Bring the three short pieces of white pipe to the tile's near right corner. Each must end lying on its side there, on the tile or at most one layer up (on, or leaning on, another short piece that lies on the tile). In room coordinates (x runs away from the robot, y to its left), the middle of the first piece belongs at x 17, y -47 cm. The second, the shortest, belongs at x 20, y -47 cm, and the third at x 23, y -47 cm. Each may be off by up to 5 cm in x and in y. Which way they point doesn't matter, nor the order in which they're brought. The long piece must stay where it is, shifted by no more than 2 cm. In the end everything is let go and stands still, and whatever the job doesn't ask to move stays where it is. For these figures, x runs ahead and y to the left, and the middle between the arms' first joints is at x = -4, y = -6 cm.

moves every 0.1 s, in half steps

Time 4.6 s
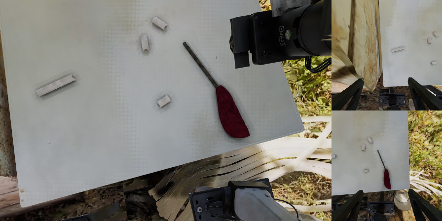C574 R540592305486587547598505520092 L403590279485584552597503523092

R490512513500496500500
R482524527498492499500
R465546551497484498487
R452562569497476498487
R439582585495470497481
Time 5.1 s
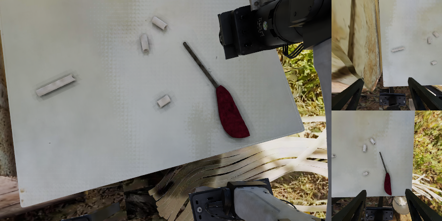C574 R534600314483588545596504528077 L403590279485584552597503523092

R430592591493466496487
R424598597493462496482
R422600598493460496488
R419600598492458498482
R416596599494458499488
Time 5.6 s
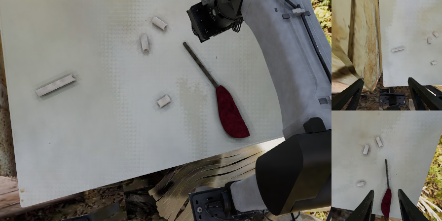C574 R520625335478592532587504549048 L403590279485584552597503523092

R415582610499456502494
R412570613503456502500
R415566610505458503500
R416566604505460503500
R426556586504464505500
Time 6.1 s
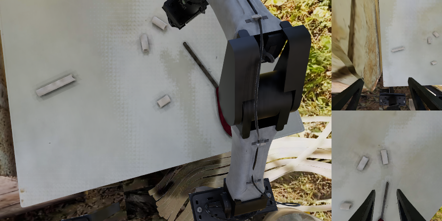C574 R506646356473594521573505569045 L403590279485584552597503523092

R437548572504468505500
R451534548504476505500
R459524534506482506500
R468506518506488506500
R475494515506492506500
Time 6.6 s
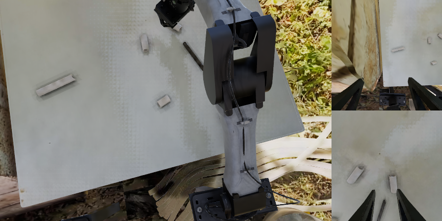C574 R501655362471594517565506576045 L403590279485584552597503523092

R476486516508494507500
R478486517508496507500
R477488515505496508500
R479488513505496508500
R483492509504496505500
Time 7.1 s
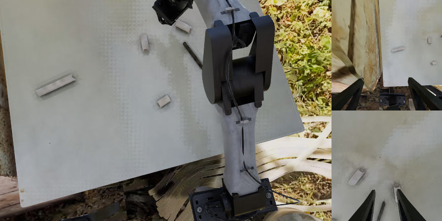C574 R499654364469593518564506577045 L403590279485584552597503523092

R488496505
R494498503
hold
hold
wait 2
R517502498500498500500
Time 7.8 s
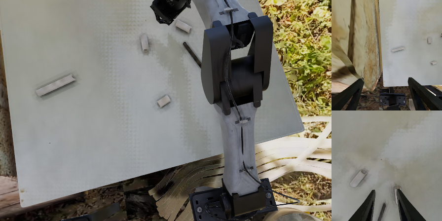C574 R498653364468593519563506578045 L403590279485584552597503523092

R532502498500494500500
R556504491500490500500
R583506486498488499500
R597504481498488499500
R592488482500486500500
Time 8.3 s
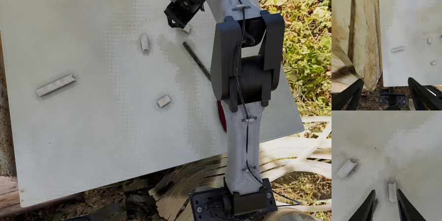C574 R508658363467593515557507582045 L403590279485584552597503523092

R567476484503488502500
R549468484505490503500
R531468483503494502500
R521468484
R515468486
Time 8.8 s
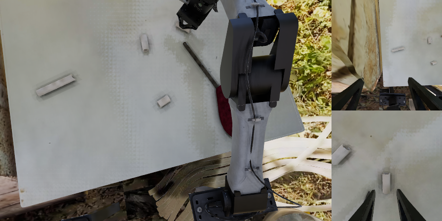C574 R513659363466593514552507585045 L403590279485584552597503523092

R515468486
R517468487
R517468487
R514470492
R510482494
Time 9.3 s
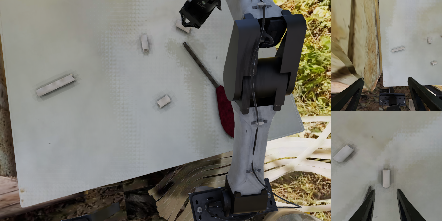C574 R515654362465592516553506585045 L403590279485584552597503523092

R503496495
R501506494
R499506497
R501506498
R500504500
R500504500
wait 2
R494518506
R491532511
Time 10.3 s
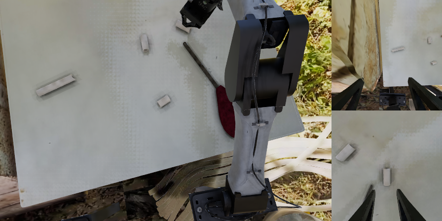C574 R515654362465592515553506585045 L403590279485584552597503523092

R486544512
R484558511498502499500
R483568506494502499500
R484572500489502498500
R482566499491502499500
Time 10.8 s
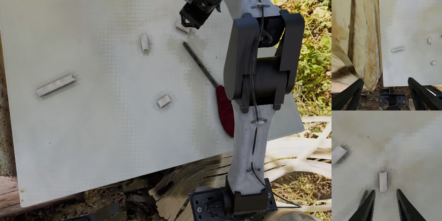C574 R515658364465592518554504584045 L403590279485584552597503523092

R481558501494502499500
R479552499494502499500
R480550498492502498500
R481548496492500498500
R483544497492500498500
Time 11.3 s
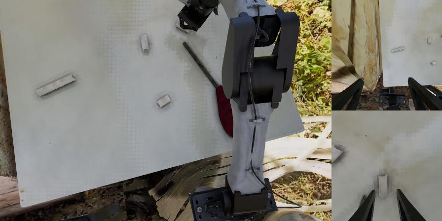C574 R514661365465592517554505584045 L403590279485584552597503523092

R485538498494500499500
R487534499
R487532499
R487532499
R488528500
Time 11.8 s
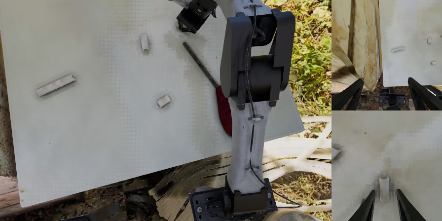C574 R513665364465592515554507584045 L403590279485584552597503523092

R492516502
R498502503
R501496505
R502494504
R502496504
R502496504
R501496503
R501494503
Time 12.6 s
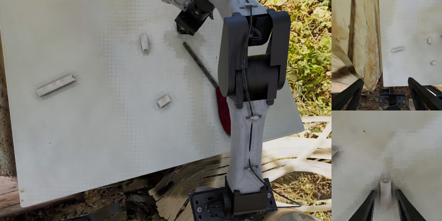C574 R512666364465593515554507584045 L403590279485584552597503523092

R501496503
R501496503
R501496503
R501496503
R501496503
R501496503
R499496502
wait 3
R500498500500500500460
R500498500500500500460
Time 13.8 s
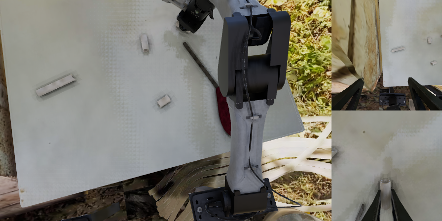C574 R512666364465593515554507584019 L403590279485584552597503523092

R500498500500500500479
R500498500500500500483
R500498500500500500483
R500500500500500500483
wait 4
R501492498
R501482498
R500466500
R499450502
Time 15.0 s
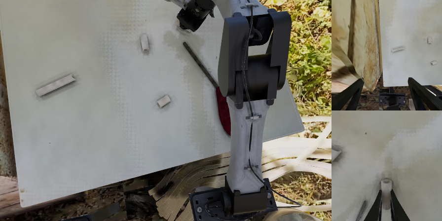C574 R512664364465593514554508584017 L403590279485584552597503523092

R509426496503512499490
R519408488503522499490
R556396461504534500490
R589388439509544501490
R622416414507550500490
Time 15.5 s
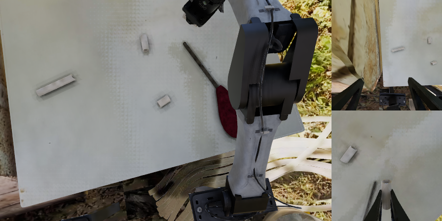C574 R519648357468593520566506575017 L403590279485584552597503523092

R643452403503556499490
R645486392496554500490
R638502388493552500490
R634504391496552500490
R634500391500552500490
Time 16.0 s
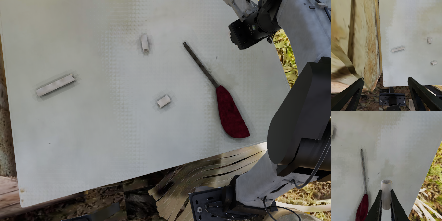C574 R549644337477593530588506548017 L403590279485584552597503523092

R627508394500550500490
R622518395500546500490
R599538410498536499490
R583550419497526501490
R553560438497514501490
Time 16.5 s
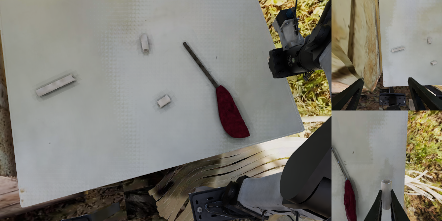C574 R572649320487593536598505521017 L403590279485584552597503523092

R533566452
R512562468
R502562473
R494560478495496504490
R491560476494496506490
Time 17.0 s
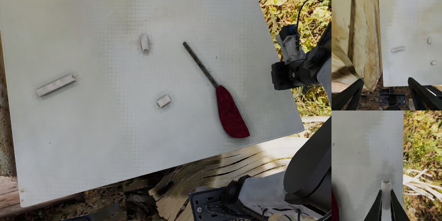C574 R576658317490592538598503519017 L403590279485584552597503523092

R491552476494498506490
R490548478494498506490
R492542479494498506490
R492540479494498506490
R492532479494498506490
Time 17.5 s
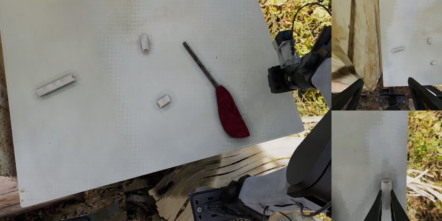C574 R576663317490592537598503520017 L403590279485584552597503523092

R492528479494498506490
R492524479494498506490
R492524479494500506490
R492524479494500506490
R492522479496500507490
R494518483497500505490
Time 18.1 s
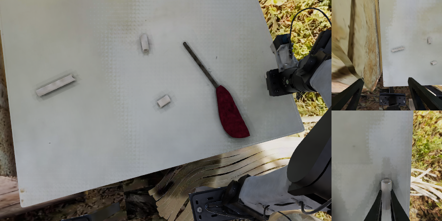C574 R575665315488593536598505520017 L403590279485584552597503523092

R498510492
R499504497
hold
hold
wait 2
R500500500500500500539
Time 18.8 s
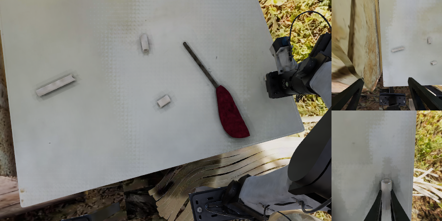C574 R575666314487593535598506520022 L403590279485584552597503523092

R500500500500500500539
R500500500500500500527
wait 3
R500492500
R500484500
R500468500
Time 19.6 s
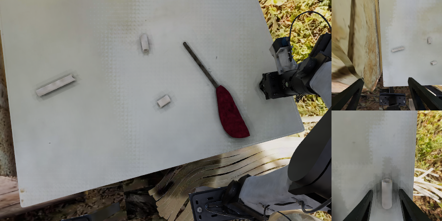C574 R574666314486593534598507520054 L403590279485584552597503523092

R501452503
R500420512504508498500
R499390521508518495500
R463380520507536492500
R424386511501550494500
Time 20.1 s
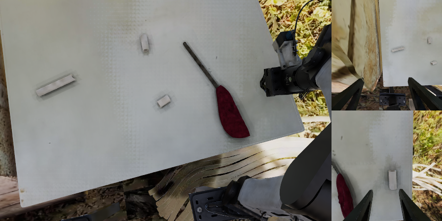C574 R569655311487594530599510512054 L403590279485584552597503523092

R386414500496562495495
R379438494495574497495
R375460487495584497494
R373476479492588498500
R375486475492592498495
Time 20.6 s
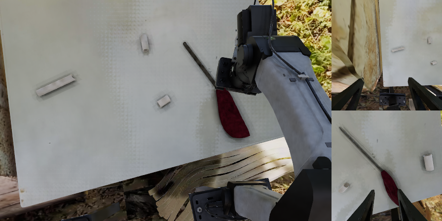C574 R538648306496597523598509480047 L403590279485584552597503523092

R375484480495594497500
R373484490499594497500
R368484496501594498500
R375486496504588498500
R381488497505584499500
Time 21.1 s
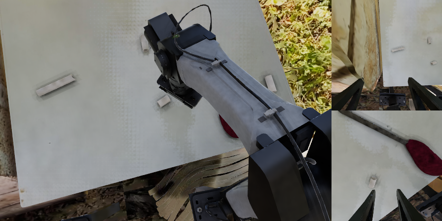C574 R510650299506599512580502440045 L403590279485584552597503523092

R400494501505572499500
R415498503507564500500
R446506505507546500500
R468512507507532500500
R485504510507518500500
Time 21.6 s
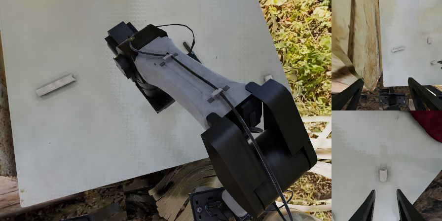C574 R497653297511599508559500419045 L403590279485584552597503523092

R488496509507510500500
R489492507507506500500
R491492507505504499500
R491492507505502499500
R491492507505502499500
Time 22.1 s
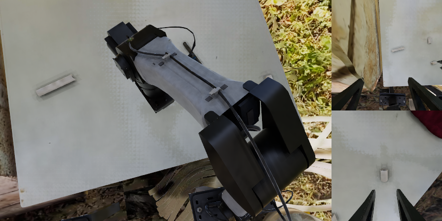C574 R497654297511599508556501417045 L403590279485584552597503523092

R491492507505500499500
R493492508505500499500
R498492508
R501496505
R502498504
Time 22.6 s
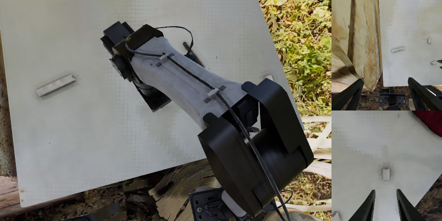C574 R496653298511599511556503417045 L403590279485584552597503523092

hold
hold
hold
hold
R505516503
R512534507
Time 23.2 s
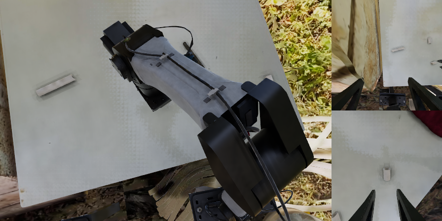C574 R495653299510599512556505417045 L403590279485584552597503523092

R516548505
R527562493494498494500
R531560490492500493500
R530552492492500493500
R528542491494500494500
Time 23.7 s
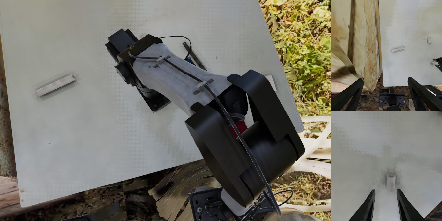C574 R495661301510599513556506417045 L403590279485584552597503523092

R526538492495500497500
R527534490493500496500
R527532490493500496500
R523526488493500496500
R521520487493498496500
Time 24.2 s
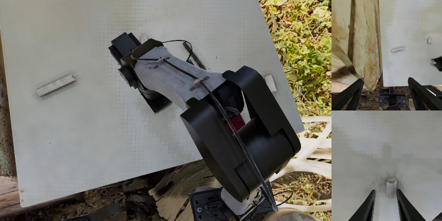C574 R496665301510599513556505417045 L403590279485584552597503523092

R520516489495500497500
R520516489495500497500
R520516489495500497500
R520516489495500497500
R516512493
R509506496
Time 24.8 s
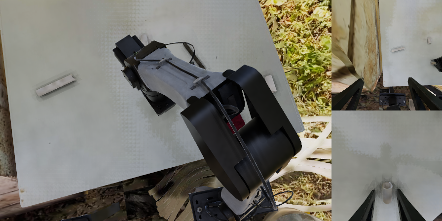C574 R498666300511599511556503417045 L403590279485584552597503523092

R504502498
hold
hold
hold
R500500500500500500460
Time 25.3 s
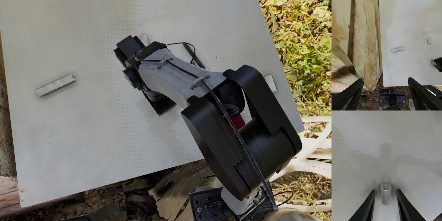C574 R499667299512599511556503417033 L403590279485584552597503523092

R500498500500500500460
R500500500500500500479
R500498500500500500483
R500498500500500500483
R500498500500500500483
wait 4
R499490502
R499482502
R498464503
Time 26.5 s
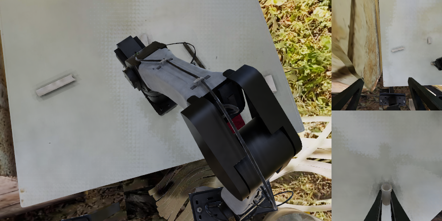C574 R500667298513599509556500417017 L403590279485584552597503523092

R493448508
R497418517508484507490
R506392522511468509490
R546390520510448511490
R578400521508436510490
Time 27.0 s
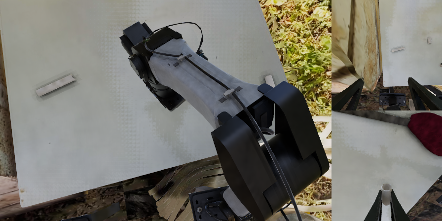C574 R506653299511599511567501425017 L403590279485584552597503523092

R613428513506426506490
R628458496502418501490
R633480488498412499490
R629488490497408501490
R626492495499404502490
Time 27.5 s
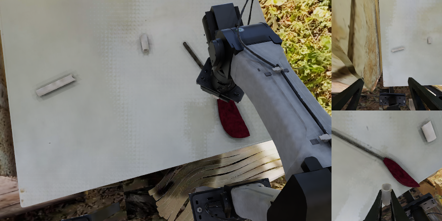C574 R536645300504599513590502456017 L403590279485584552597503523092

R624494499501402503490
R619504498502402504490
R617510499504400505490
R598528499504414505490
R580544503502426504490
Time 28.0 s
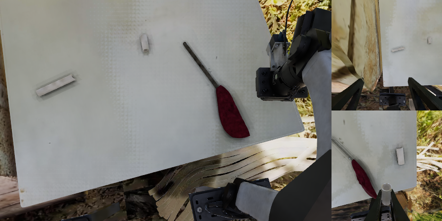C574 R565648300497599513600503500017 L403590279485584552597503523092

R548558505501446505490
R525564501501464505490
R504560500500478507490
R493554500500486507490
R489546503500492507490
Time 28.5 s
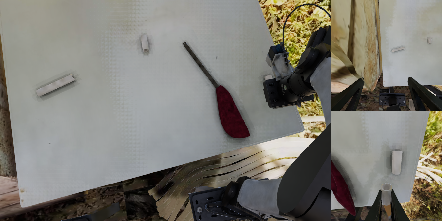C574 R572660300495599512598503517017 L403590279485584552597503523092

R487540502500494507490
R488532500500496507490
R490528501501498505490
R489524503501498505490
R489522503500500507490
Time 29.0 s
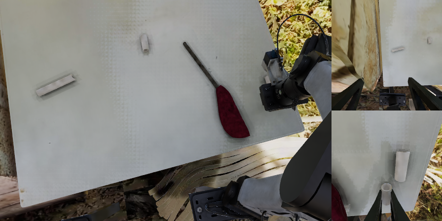C574 R571665300494599512598503519017 L403590279485584552597503523092

R490516501500500507490
R489510503501500505490
R491506504501500505490
R491504504501500505490
R491504504501500505490
R491504504501500505490
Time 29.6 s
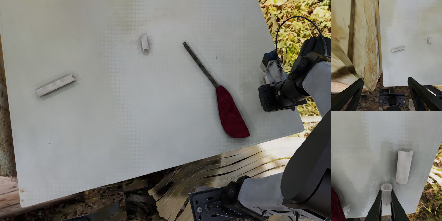C574 R571666300494599511598504519017 L403590279485584552597503523092

R491504504
R494502503
R496502502
hold
hold
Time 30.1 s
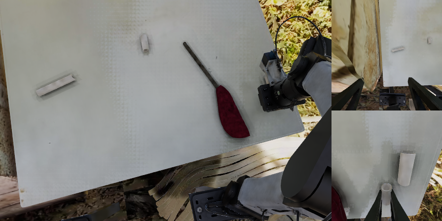C574 R570667300492599512598506519017 L403590279485584552597503523092

hold
hold
R498500499500500500538
R498500499500500500538
R498500499500500500528
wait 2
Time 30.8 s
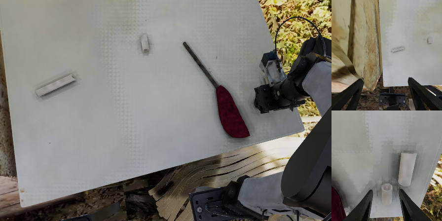C574 R570667300492599512598506519054 L403590279485584552597503523092

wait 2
R502490501
R502482501
R501466503
R503448506
R502416520509500496500
R501388533513500494500
R464382553516500493500
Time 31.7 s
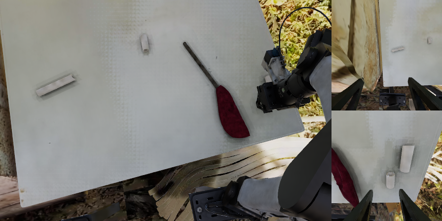C574 R568658299489599508598509519054 L403590279485584552597503523092

R425388572517500494500
R389416578515502495496
R379438580512510495500
R373460578509514496494
R374476579506516497500
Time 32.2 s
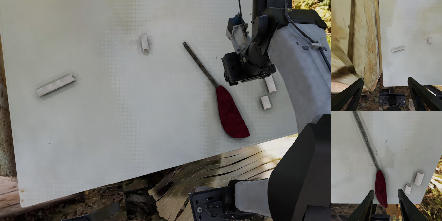C574 R542647313489599513597508525049 L403590279485584552597503523092

R374488577505516496500
R374488579508516495500
R372486583509516496500
R373486585509516496500
R371488584509516496500
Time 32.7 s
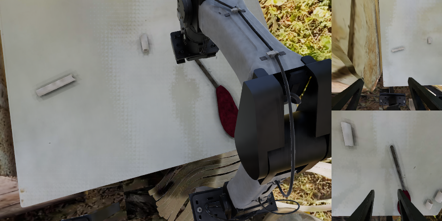C574 R513648328490599514597507523048 L403590279485584552597503523092

R371490582509514496500
R378492577509512496500
R387492573509512496500
R409498565509510496500
R423502559509510496500
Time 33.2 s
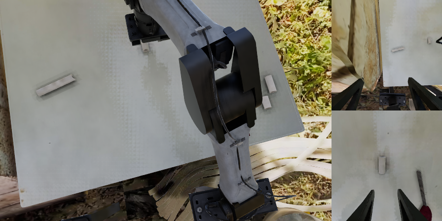C574 R487650341490598515598506520048 L403590279485584552597503523092

R454510543509508496500
R476516532509506496500
R492506521508504495500
R496494519509502496500
R497488517508502498500
